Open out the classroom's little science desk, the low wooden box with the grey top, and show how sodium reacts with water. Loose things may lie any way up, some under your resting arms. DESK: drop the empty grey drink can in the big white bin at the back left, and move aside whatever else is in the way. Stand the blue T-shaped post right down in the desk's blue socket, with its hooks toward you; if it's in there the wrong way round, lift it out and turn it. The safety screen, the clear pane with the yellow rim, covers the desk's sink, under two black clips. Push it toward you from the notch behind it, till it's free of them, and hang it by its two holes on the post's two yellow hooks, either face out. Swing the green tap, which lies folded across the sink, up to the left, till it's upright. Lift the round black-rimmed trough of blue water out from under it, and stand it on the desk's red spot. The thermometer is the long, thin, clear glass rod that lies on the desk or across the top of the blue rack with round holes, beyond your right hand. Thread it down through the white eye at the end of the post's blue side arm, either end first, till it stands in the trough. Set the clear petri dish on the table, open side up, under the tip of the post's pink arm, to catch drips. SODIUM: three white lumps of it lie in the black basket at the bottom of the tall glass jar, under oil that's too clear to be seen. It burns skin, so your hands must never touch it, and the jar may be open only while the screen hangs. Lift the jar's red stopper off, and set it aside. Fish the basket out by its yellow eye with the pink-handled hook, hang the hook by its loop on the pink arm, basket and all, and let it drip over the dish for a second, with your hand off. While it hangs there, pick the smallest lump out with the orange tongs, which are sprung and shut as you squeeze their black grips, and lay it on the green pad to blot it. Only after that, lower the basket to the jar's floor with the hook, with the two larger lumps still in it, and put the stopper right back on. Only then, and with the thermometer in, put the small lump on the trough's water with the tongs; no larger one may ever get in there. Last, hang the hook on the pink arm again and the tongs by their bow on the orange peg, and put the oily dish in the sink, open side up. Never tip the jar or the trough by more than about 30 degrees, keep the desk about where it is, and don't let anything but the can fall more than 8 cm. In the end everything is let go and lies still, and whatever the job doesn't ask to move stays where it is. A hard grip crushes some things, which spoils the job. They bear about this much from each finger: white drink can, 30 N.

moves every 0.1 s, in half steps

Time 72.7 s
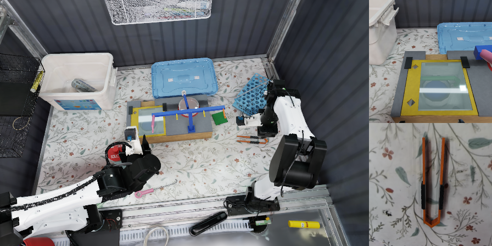C563 R570703344500600500509500600055 L451675328491534594600501509040

R502502504
hold
hold
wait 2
R501522510504500498500
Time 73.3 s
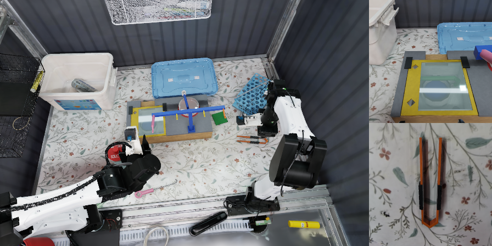C563 R570703344500600501509499600055 L451675328491534594600501509040

R504544520510502497500
R503568514508502499500
R502580504
R502558502
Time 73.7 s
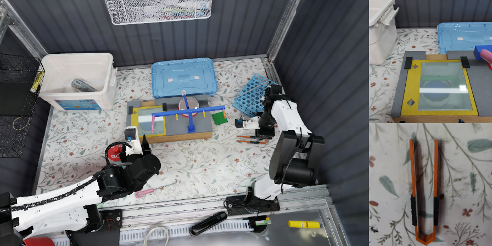C563 R571712345500600502510498600055 L451675328491534594600501509040

R502548502502502498500
R502542502
R500538496
R499540492
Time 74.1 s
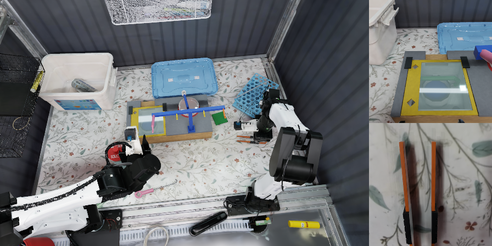C563 R571718346500600504510496599055 L451675328491534594600501509040

R499534492498500500500
R499534492
R499528490
R499526488496500500500
